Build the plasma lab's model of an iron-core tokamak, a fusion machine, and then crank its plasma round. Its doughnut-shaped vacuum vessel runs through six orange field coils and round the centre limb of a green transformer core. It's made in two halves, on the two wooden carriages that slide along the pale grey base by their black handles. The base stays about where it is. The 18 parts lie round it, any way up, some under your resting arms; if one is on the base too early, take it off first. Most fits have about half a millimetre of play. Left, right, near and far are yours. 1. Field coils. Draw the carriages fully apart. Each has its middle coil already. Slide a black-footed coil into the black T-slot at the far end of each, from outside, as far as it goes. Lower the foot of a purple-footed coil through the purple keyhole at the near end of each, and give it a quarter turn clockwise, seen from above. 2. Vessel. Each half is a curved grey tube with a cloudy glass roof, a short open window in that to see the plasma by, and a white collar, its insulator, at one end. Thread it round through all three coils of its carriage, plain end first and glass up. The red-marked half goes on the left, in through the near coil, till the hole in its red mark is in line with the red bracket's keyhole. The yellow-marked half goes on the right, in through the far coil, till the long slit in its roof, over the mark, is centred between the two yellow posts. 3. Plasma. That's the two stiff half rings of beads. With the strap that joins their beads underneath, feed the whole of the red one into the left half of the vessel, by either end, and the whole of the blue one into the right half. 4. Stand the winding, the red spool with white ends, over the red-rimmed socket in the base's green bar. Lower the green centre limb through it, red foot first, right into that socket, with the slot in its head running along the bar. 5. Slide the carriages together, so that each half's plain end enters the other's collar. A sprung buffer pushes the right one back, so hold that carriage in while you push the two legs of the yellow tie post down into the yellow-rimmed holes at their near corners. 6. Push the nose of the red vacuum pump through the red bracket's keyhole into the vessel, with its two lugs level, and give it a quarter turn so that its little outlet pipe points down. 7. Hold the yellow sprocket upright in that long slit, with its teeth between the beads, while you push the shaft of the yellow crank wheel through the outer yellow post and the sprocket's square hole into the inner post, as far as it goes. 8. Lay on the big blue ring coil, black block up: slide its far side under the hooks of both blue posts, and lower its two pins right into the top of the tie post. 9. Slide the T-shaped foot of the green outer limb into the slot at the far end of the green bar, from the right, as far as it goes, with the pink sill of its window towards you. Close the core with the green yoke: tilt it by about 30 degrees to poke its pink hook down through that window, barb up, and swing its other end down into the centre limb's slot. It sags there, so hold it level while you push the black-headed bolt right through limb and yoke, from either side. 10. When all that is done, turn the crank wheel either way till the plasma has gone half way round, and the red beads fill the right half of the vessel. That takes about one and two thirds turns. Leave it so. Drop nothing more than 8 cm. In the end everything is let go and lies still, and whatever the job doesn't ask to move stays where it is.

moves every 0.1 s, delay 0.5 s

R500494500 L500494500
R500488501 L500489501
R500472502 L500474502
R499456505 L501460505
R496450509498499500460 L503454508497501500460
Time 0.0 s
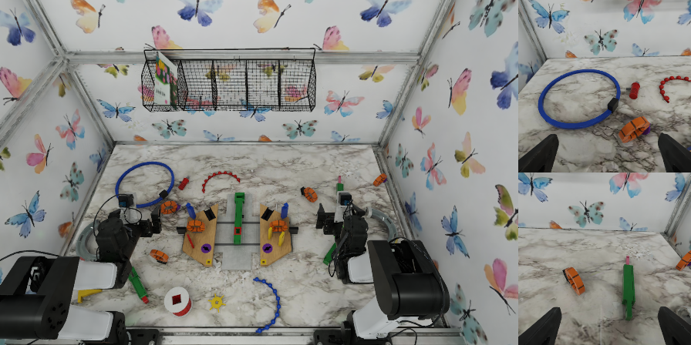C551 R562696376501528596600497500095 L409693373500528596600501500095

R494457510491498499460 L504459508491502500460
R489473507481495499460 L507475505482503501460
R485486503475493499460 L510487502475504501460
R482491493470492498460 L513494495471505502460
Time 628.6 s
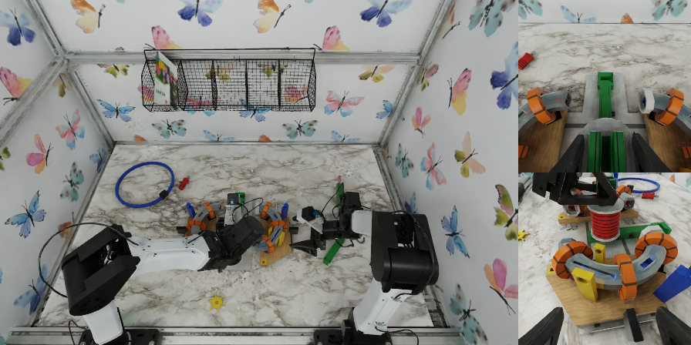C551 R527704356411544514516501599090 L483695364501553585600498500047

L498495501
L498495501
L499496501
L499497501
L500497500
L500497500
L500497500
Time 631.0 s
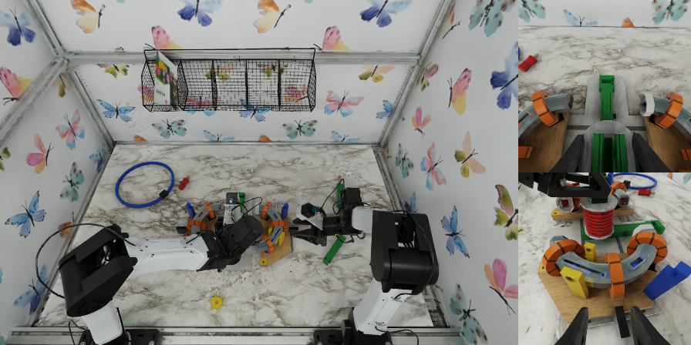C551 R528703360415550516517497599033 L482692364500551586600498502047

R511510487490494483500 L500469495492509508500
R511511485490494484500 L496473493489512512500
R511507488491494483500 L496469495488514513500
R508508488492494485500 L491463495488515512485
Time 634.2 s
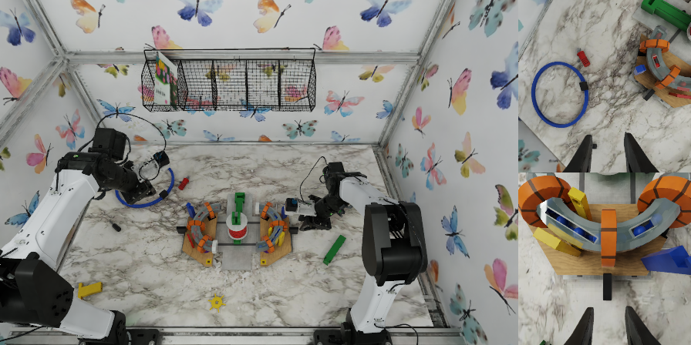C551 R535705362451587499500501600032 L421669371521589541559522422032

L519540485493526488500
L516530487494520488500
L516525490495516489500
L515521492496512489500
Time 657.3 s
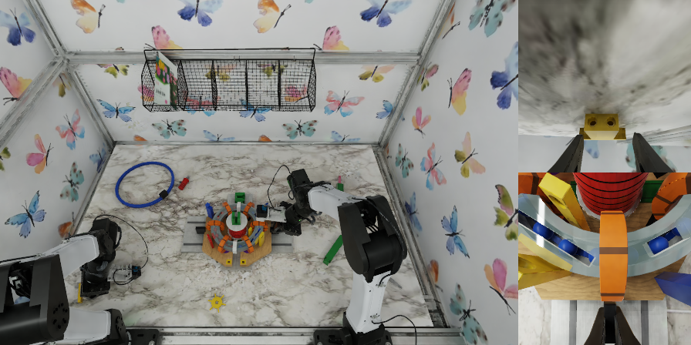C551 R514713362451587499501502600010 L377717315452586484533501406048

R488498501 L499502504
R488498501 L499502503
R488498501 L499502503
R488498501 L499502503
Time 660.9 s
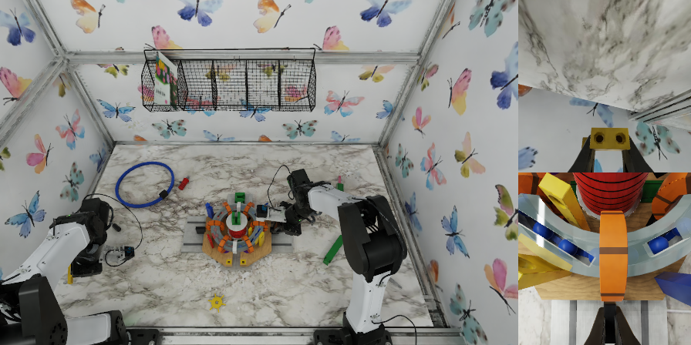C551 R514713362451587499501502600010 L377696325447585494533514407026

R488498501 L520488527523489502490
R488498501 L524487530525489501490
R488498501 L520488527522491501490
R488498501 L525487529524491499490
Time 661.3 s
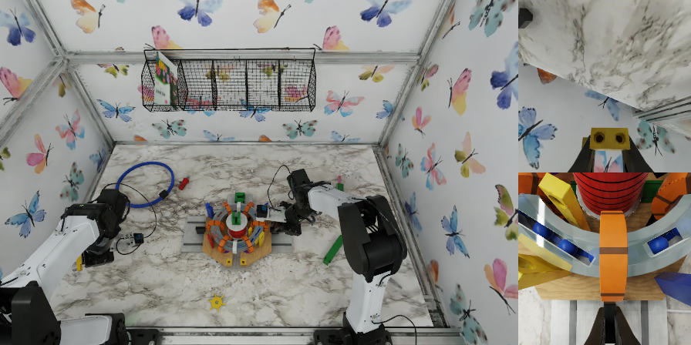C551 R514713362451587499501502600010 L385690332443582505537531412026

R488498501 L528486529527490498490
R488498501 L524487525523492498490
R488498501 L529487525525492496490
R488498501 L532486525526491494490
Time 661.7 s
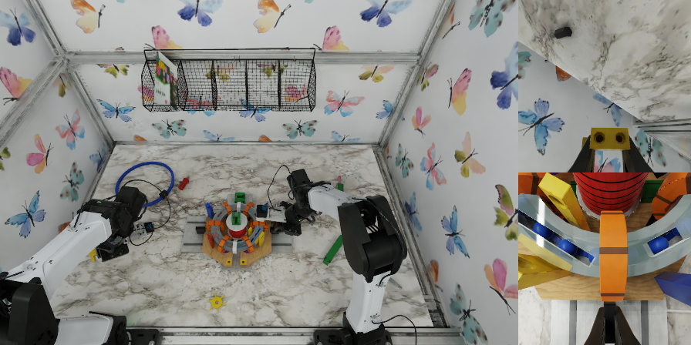C551 R514713362451587499501502600010 L392689338441579515541545421026

R488498501 L527486522523493495490
R488498501 L532486523524493493490
R488498501 L535485522526492491490
R488498501 L530486519522493492490
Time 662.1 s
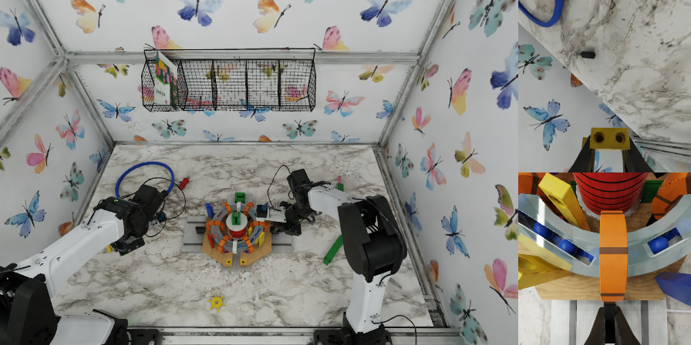C551 R514713362451587499501502600010 L399688343441577525546557432026

R489498501 L536486518524493490490
R488498501 L538485518525492488490
R488498501 L532485516522493490490
R488498501 L537485515523493487490
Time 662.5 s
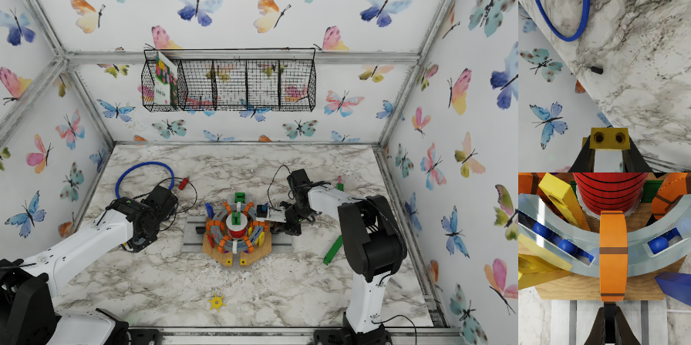C551 R514713362451587499501502600010 L407686347443575535550565443026

R488498501 L539484513524493486490
R488498501 L534485512521494487490
R488498501 L539484510521494485490
R488498501 L541483509522493483490
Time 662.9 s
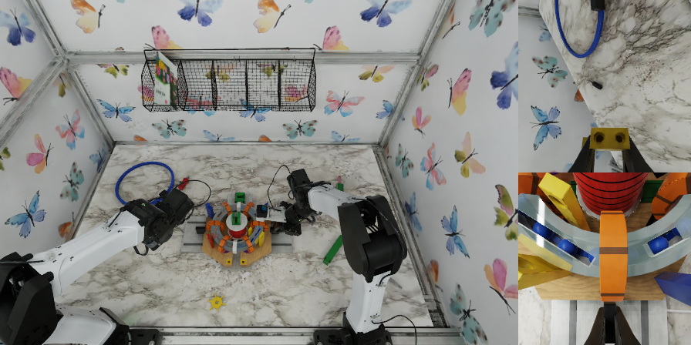C551 R514713362451587499501502600010 L418685350447572545557569456026

R488498501 L535484508520494485490
R488498501 L539485505520495483490
R488498501 L540484503520494481490
R488498501 L535484503518495483490
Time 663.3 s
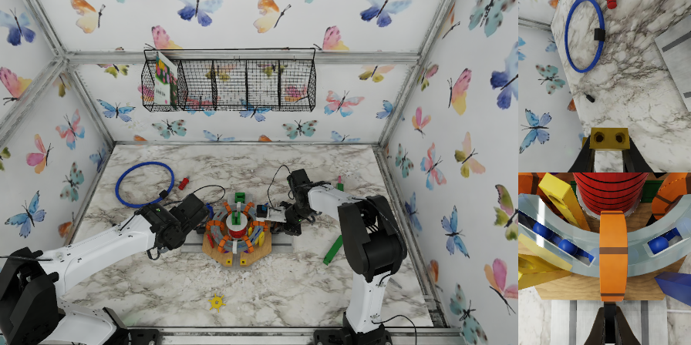C551 R514713362451587499501502600010 L428684352453569555565569468026

R488498501 L540484501518495481490
R488498501 L542483499519494479490
R488498501 L537484500517495482490
R488498501 L539483496516496479490
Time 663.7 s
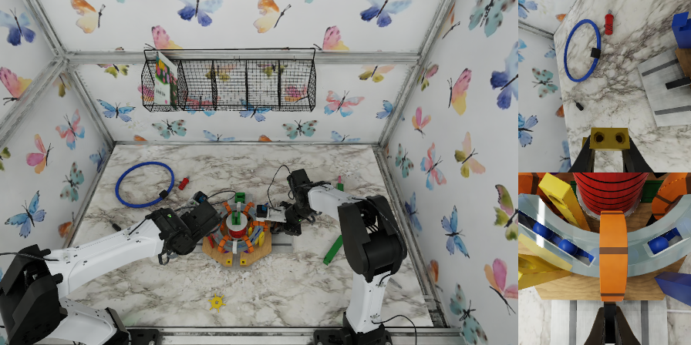C551 R514713362451587499501502600010 L439683352461566564575563481026

R488498501 L540483494516495477490
R488498501 L535483496515496480490
R488498501 L539483492514496478490
R488498501 L540483490514496476490
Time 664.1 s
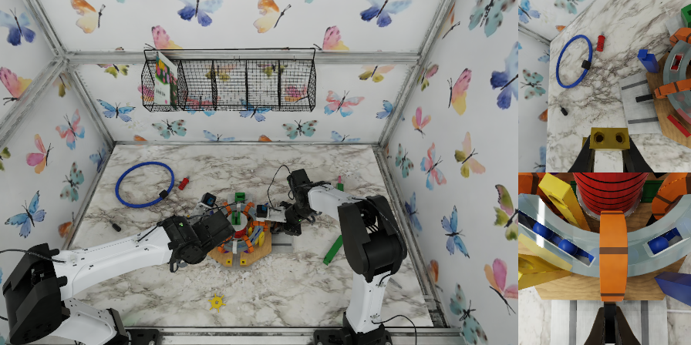C551 R514713362451587499501502600010 L451681350470563571584553489026

R488498501 L535483491513496479490
R488498501 L537491489512497478490
R488498501 L537498488511496477490
R488498501 L530498491510496480490
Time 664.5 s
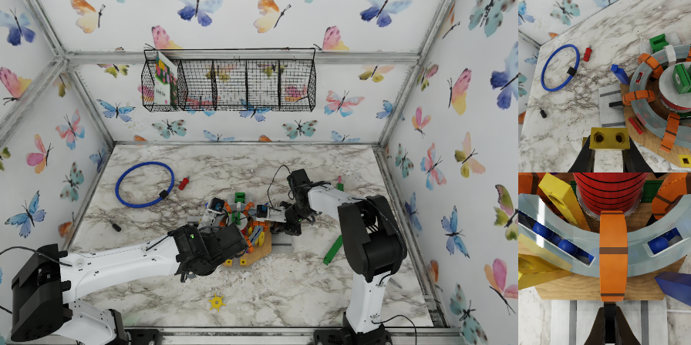C551 R514713362451587499501502600010 L461680346478561577592540494026

R488498501 L526510491508497482490
R488498501 L521520493508497484490
R488498501 L520527492507497486490
R488498501 L520528491506498487490
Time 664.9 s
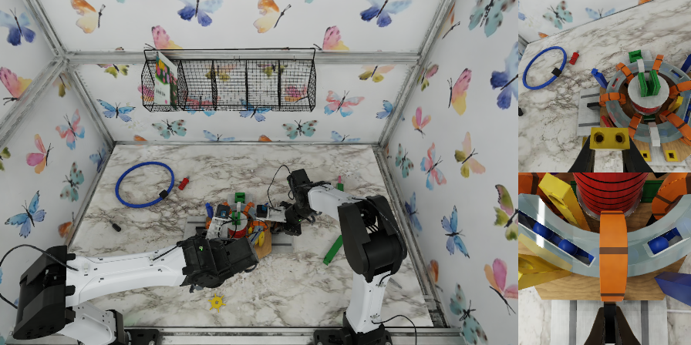C551 R514713362451587499501502600010 L471680342488557581597524498026

R488498501 L518521493506498486490
R488498501 L514515495506498487490
R488498501 L512511497506498489490
R488498501 L510509499505499491490
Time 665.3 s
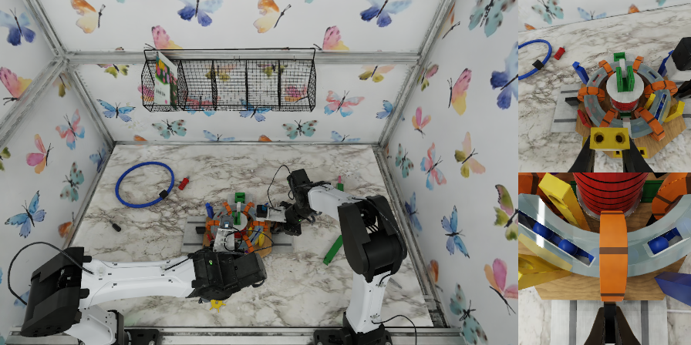C551 R514713362451587499501502600010 L476686339493555583599513500026

R488498501 L508504500505499493490
R488498501 L507503500504499495490
R488498501 L507502500504499495490
R488498501 L505504499504499496490
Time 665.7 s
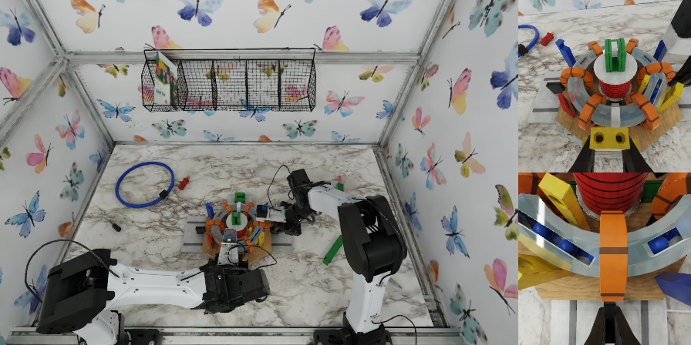C551 R514713362451587499501502600010 L479695336496555584600506500026

R488498501 L504505499504500497490
R488498501 L504502499504500497490
R488498501 L505502499504500498490
R488498501 L505502500504500498490
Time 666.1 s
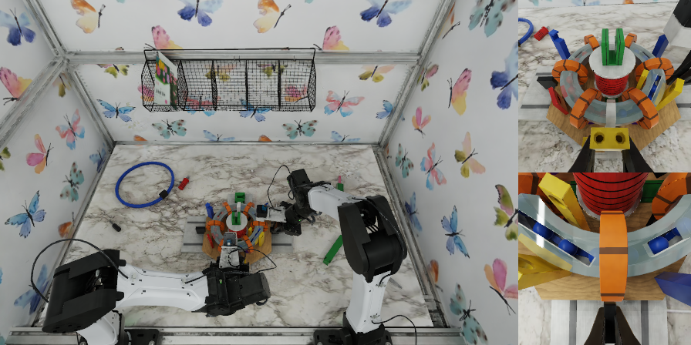C551 R514713362451587499501502600010 L481699336498554584600502501026

R489498501 L505501499503500498490
R488498501 L504499499503500498490
R488498501 L504496499503500498490
R488498501 L503496499503500498490
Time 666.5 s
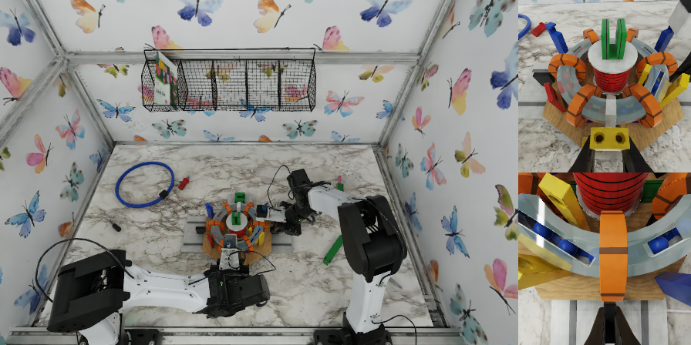C551 R514713362451587499501502600010 L481701336499554584600501501026

R488498501 L503496499503500498490
R488498501 L503496499503500498490
R488498501 L503497499503500499490
R488498501 L502497500
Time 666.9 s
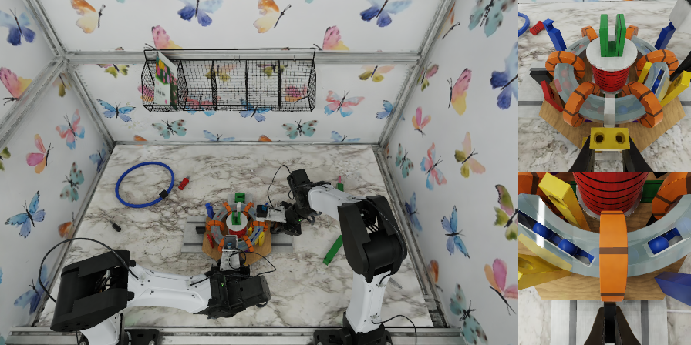C551 R514713362451587499501502600010 L481702336499553585600501501026

R488498501
R488498501
R488498501
R488498501
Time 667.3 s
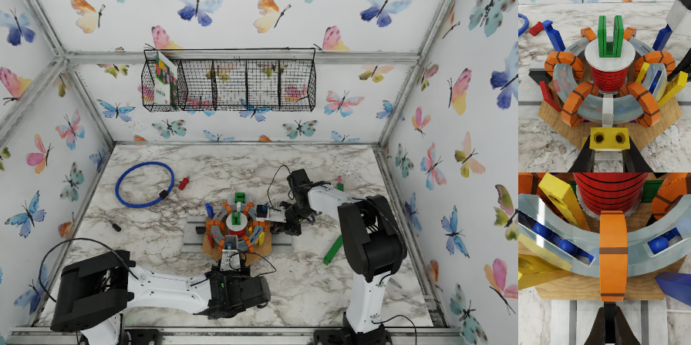C551 R514713362451587499501502600010 L482702336500552585600500501026

R488498501
R488498501
R488498501
R488498501 L501501500
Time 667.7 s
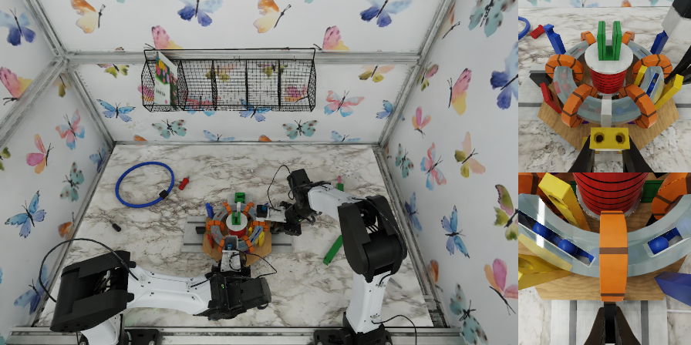C551 R514713362451587499501502600010 L482701336499551586600499501026

R488498501 L501502500500500498490
R488498501 L501502500
R488498501 L501503500
R488498501 L499504499
R488498501 L498504499
R488498501 L498503499
R488498501 L498502499
R488498501 L499502499
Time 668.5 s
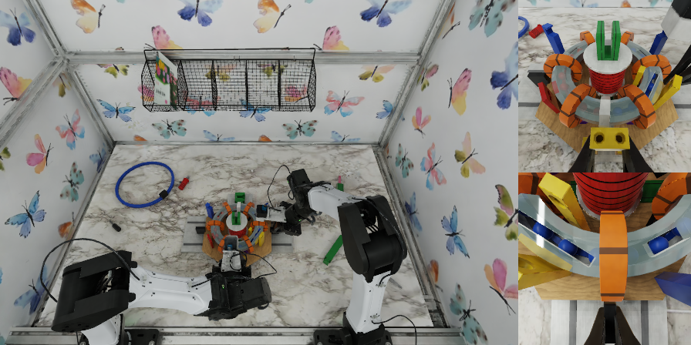C551 R514713362451587499501502600010 L482701336500550586600498501026

R488498501 L499502499
R488498501
R488498501
R488498501 L499502500
R488498501 L499503500
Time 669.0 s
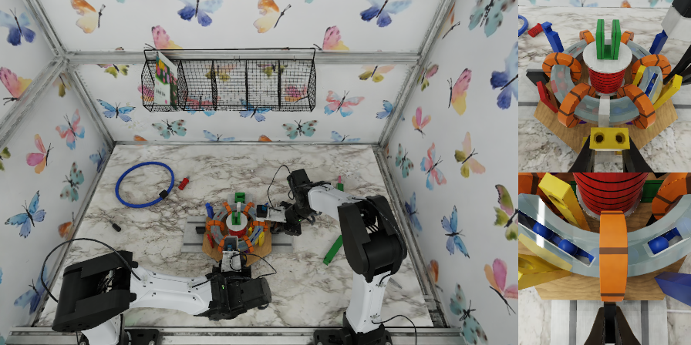C551 R514713362451587499501502600010 L482702336500551586600498501026

R488498501 L499503500
R488498501 L500504500
R488498501 L501504500
R488498501 L501504500
R488498501 L500503500
R488498501
R488498501
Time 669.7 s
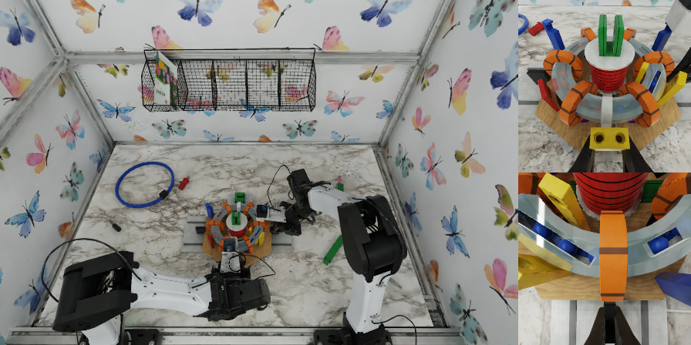C551 R514713362451587499501502600010 L482703336500551586600498501026

R489498501
R488498501
R488498501
R488498501
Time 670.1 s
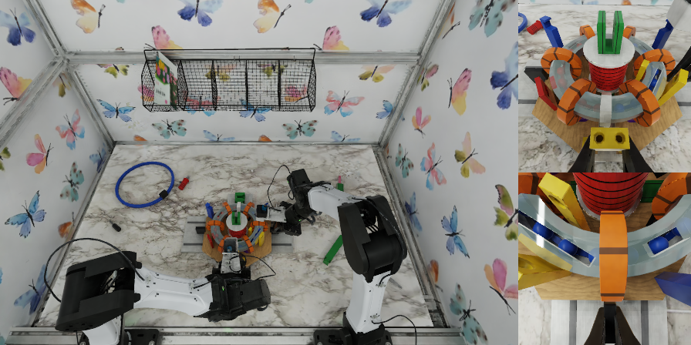C551 R514713362451587499501502600010 L482704336500551586600497501026

R488498501
R488498501 L500503500
R488498501 L500506500
R488498501 L500508500
R488498501 L500508500
R488498501 L500506500
R488498501 L500503500
R488498501 L500502500
R488498501 L500502500
R488498501 L500502500
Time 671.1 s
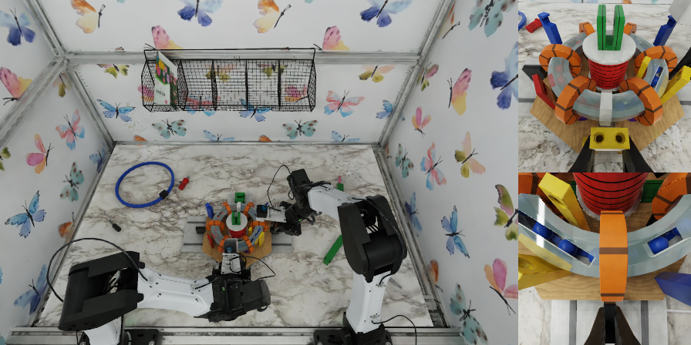C551 R514713362451587499501502600010 L482706336500551586600498501026

R488498501 L500502500
R488498501 L500502500
R488498501 L500502500
R488498501 L500502500
R489498501 L500502500
R488498501 L500502500
R488498501 L500502500
R488498501 L500502500
R488498501 L500502499
R488498501 L501502499
R488498501 L501502499
R488498501 L500502499
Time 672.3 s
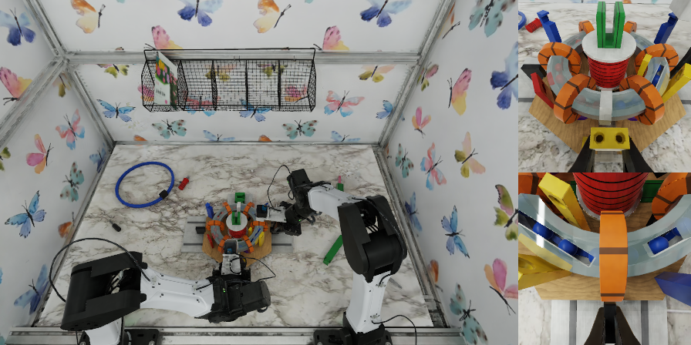C551 R514713362451587499501502600010 L482706336500550587600498501026

R491498501 L500502499
R494499500 L500501500
R497500500
R498500500
R497500500500500500519 L500501499499500500522
R497500500500500500519 L501501499499500500522
R497500500500500500516 L500501499500500500519
R497499500 L500496500
R497499501 L500493501
R497499501 L500493502
R498499501 L500493502
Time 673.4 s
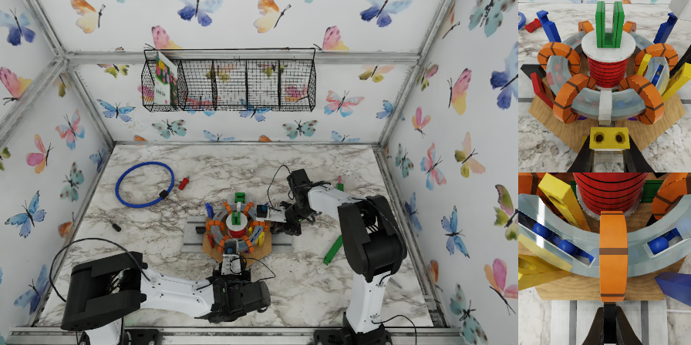C551 R514713362451587499501502600020 L482707336500551586600498501037

L500493502
L500493502
L500493502
L500494501
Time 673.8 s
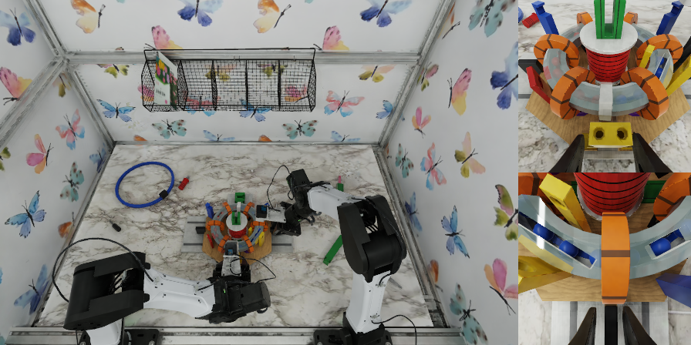C551 R514714362451587498500502600028 L482708336500552586600499501046

L501495501
L501496501
L501497501
L502498500
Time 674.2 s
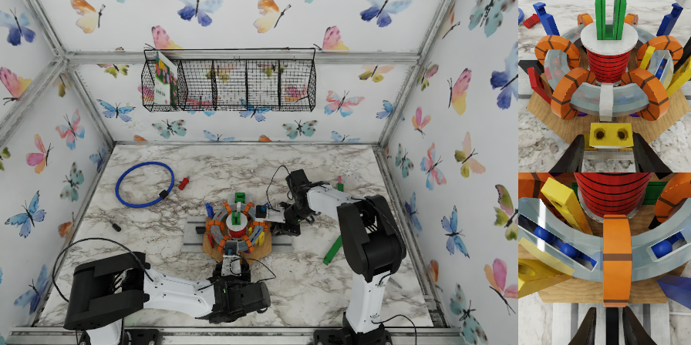C551 R513714362451587498501502600028 L482708336500551586600499501046

hold
hold
hold
hold
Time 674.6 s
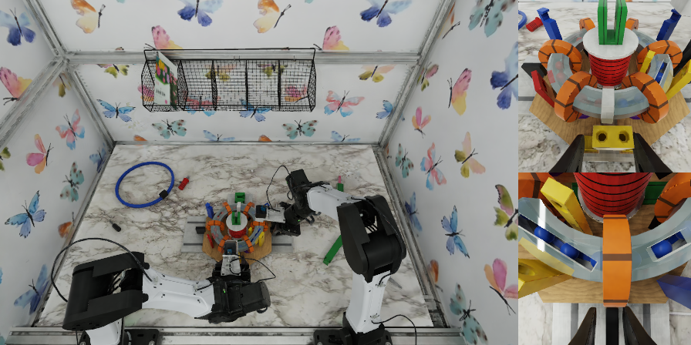C551 R513714362451587498501503600028 L482707336500550587600499501046

hold
R501498501 L500500498
R502496501 L500499497
R504491501 L500496493
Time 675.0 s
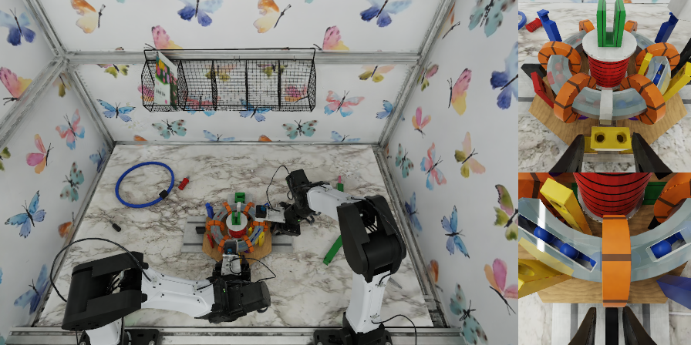C551 R513714362451587498501502600028 L482706336500550587600498501046

R507487501 L500494488
R513479502501501500500 L501487484499500500500
R518472501500503499500 L499483482499500501500
R527464502501508499500 L498473492496499504500
R532459504501513498500 L496465502494498507500
R533462502501516497500 L492462512492497509500
R531467501499517496500 L487465516490498511500
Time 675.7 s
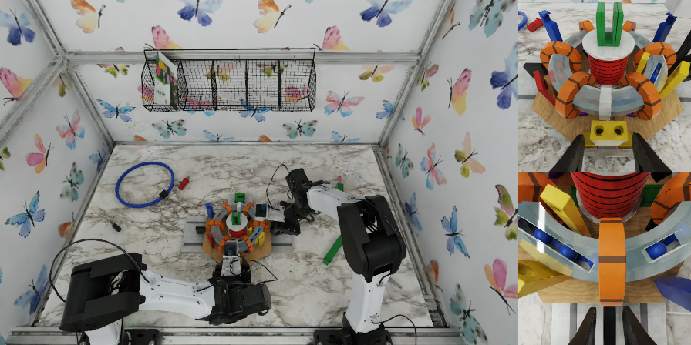C551 R514712362451587498501503600028 L483705333500550586600498501046

R530473499498518496500 L483471518488499513500
R523481499498513497500 L485486510490501512500
R524480498499515497500 L485487510489502512500
R526477498499516497500 L483486512487503512500
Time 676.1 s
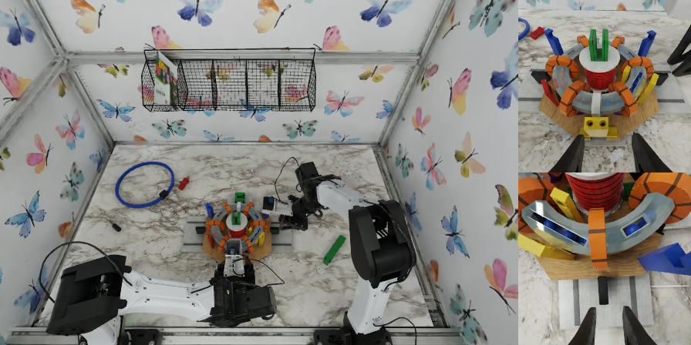C551 R520705364452587502509502600028 L486694332501551586600497501046

R528474498500517497500 L483480517487502511500
R531472497500519497500 L481482524485503509495
R532472496500521497500 L479491527483504510495
R529475496500519497500 L480500524483505510500
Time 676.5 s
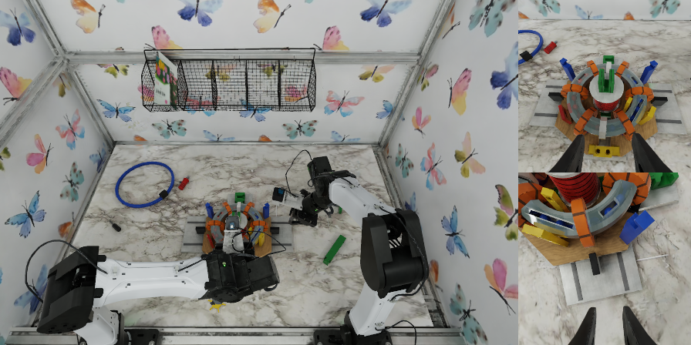C551 R527698364455589508525504597028 L483682339494556583600503505046

R529475495500519497500 L483507525483507509500
R528477494500518497500 L485513527483509508500
R529476493500519497500 L485515532482509507500
R529475492501519497500 L485515535483510505500
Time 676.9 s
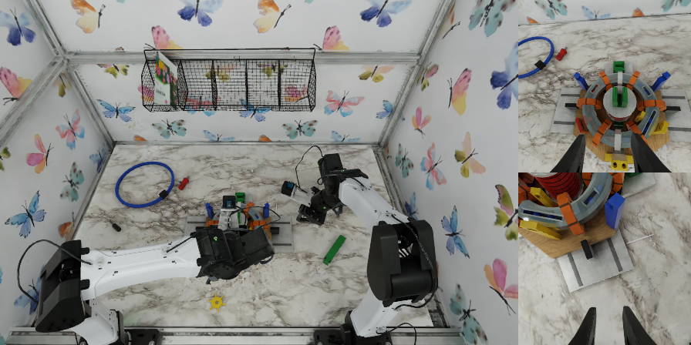C551 R534693364458590513539505592028 L478674346489562578599510507043

R529475491501520497500 L487516535484512504500
R529476490501520497500 L487517533485513503500
R528477489500520498500 L487515534487513501500
R528477488501520498500 L487512535489513499500
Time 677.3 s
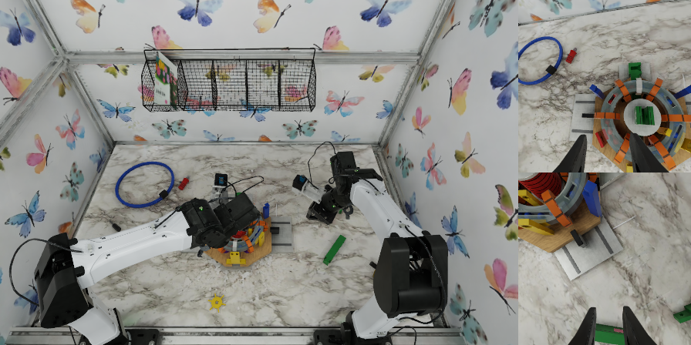C551 R542687362463591520556505583028 L468672358484571568598519504042

R527477487501520498500 L487511536490514498500
R527477485501520498500 L486511536492514498500
R527478484501520498500 L485512536493515497500
R526479485501520498500 L486513534494514497500
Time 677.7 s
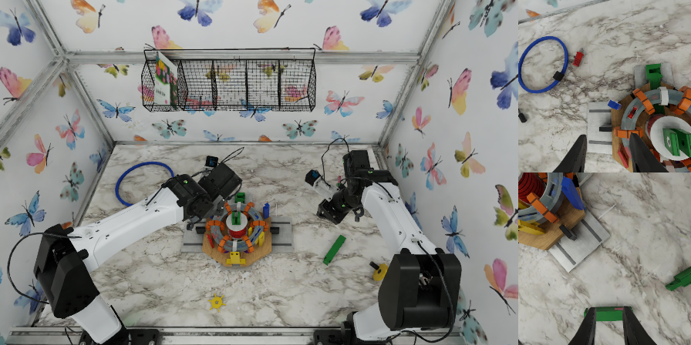C551 R549682360468591526570505571028 L459673369483579560597523497042

R526480484501520498500 L487519533496514496500
R526479482502521498500 L490525533498514496500
R524480482502520498500 L492529531498513496500
R522481482502519498500 L492539527498512496500
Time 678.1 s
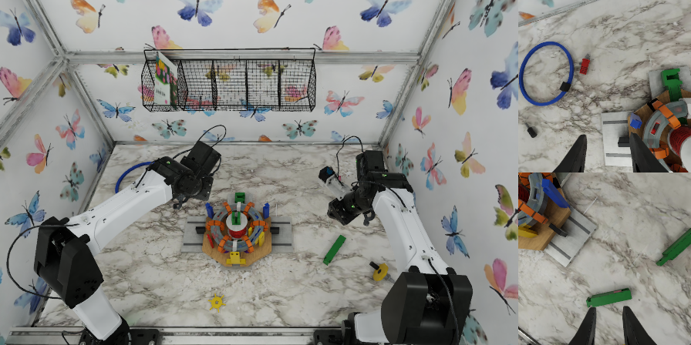C551 R555677357473591530581504559028 L450674378486582555597523490042

R521484483502518498500 L492546525498511497500
R521485483501517498500 L491549523499511496500
R516487488502513498500 L497536520500509496500
R513489490502510498500 L496534519502509496500
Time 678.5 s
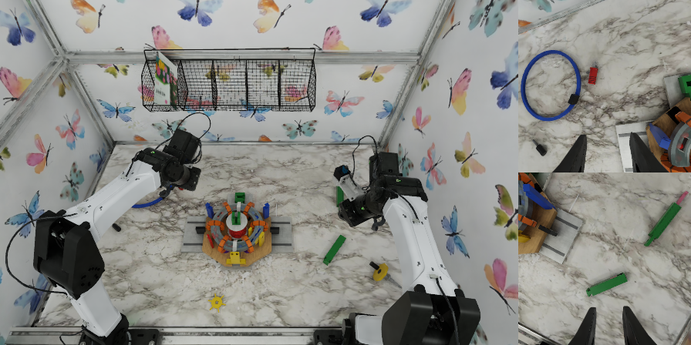C551 R562672352480591535591504541028 L441677388491584553596522481042

R511490492502508498500 L493535519503509496500
R511490492502508498500 L489541518502509496500
R510490493502507497500 L492535516501507496500
R508491495503505497500 L497531515502507496500
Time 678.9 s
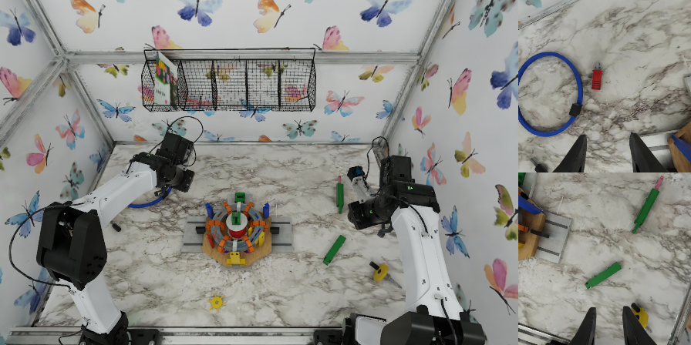C551 R566669348486591538596504527028 L435689393494586551594522475042

R507491496503504497500 L500526514503507496500
R507492497503503497500 L500527513503507496500
R507493497503503497500 L498528511501506496500
R506493497503503497500 L500523509501505496500
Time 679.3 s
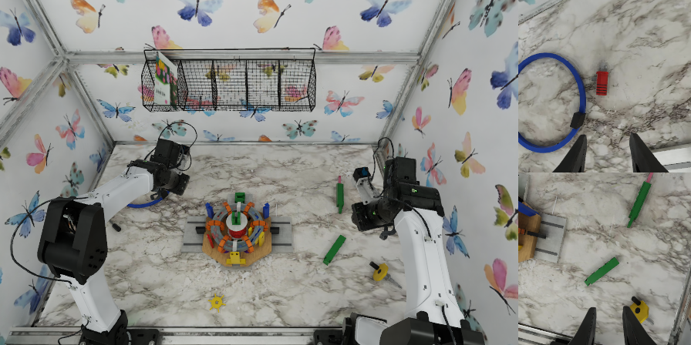C551 R567668346487592538597505522028 L429697397495585552594522472042

R505493498503502498500 L503520508501505496500
R504496499 L505519508501505496500
R503499500 L505521508500504496500
L504523507499504497500
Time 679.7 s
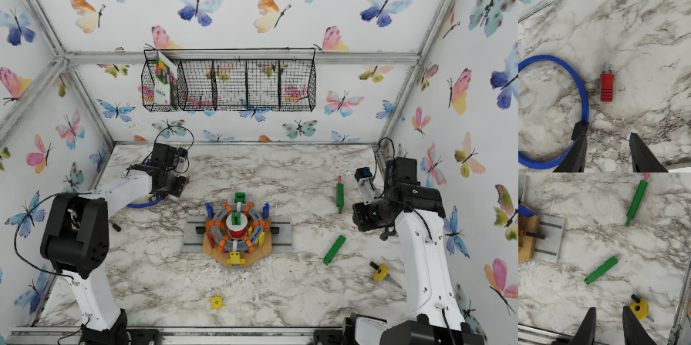C551 R568667346489592538598504520028 L427701400497584554593522470042

L504521506499503497500
L505519506499503496500
L505517507500503496500
L505515507500503496500
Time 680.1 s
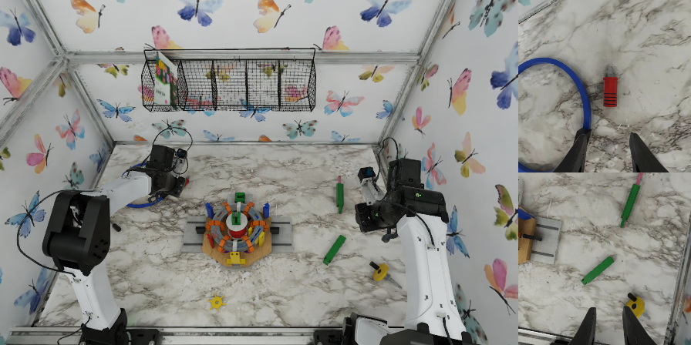C551 R569666345491591541598502518028 L426703401498583555592523469042

L504513506500503496500
L504511505501503496500
L505510505501503496500
L505510505501503496500
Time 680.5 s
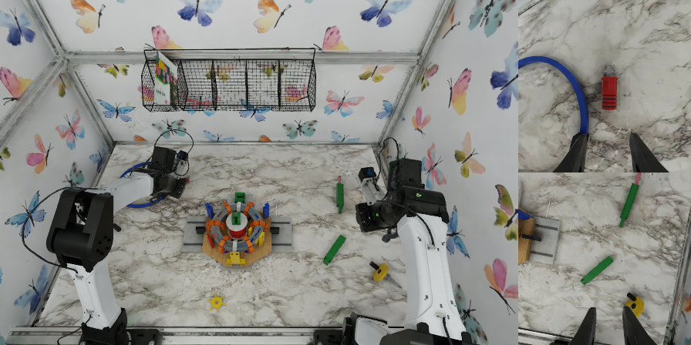C551 R569666345491591541598501518028 L426706402498584554592523468042

L505511504500503496500
L504510502499503497500
L502509500
L502504499
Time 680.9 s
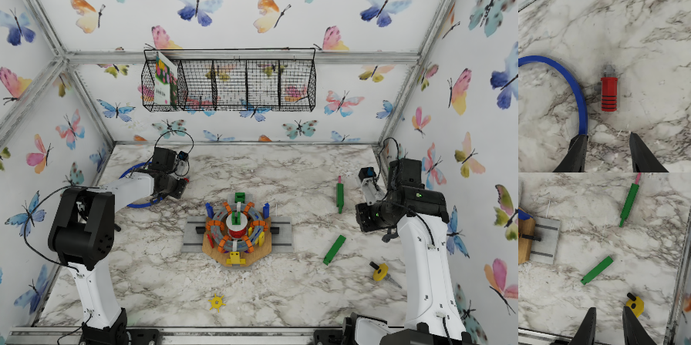C551 R569666345491591541598501518028 L426707402498584555592522469042

hold
hold
hold
hold
